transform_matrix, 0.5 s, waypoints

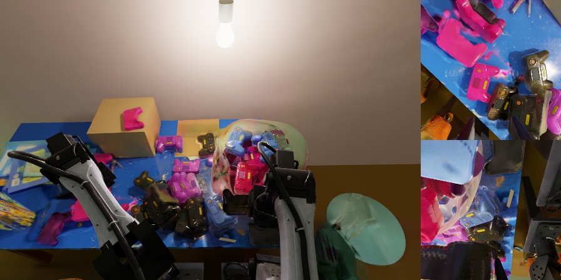R 146 -107 190, 16 30 -94, -99 10 -13, 8. L 210 335 216, 25 20 -95, 75 -66 6, 34. Camera -105 -8 817, 64 2 -77, 0 -100 -3
right matrix: -0.052 -0.987 0.155 0.146 -0.951 0.096 0.295 -0.107 -0.306 -0.132 -0.943 0.190; gripper: 0.008
left matrix: 0.609 0.751 0.255 0.210 0.727 -0.657 0.198 0.335 0.316 0.065 -0.947 0.216; gripper: 0.034

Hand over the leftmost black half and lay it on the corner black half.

right matrix: 0.005 -0.984 0.177 0.087 -0.954 0.048 0.295 -0.193 -0.299 -0.170 -0.939 0.126; gripper: 0.000
left matrix: 0.886 0.113 0.450 0.147 0.156 -0.986 -0.059 0.519 0.437 0.122 -0.891 0.124
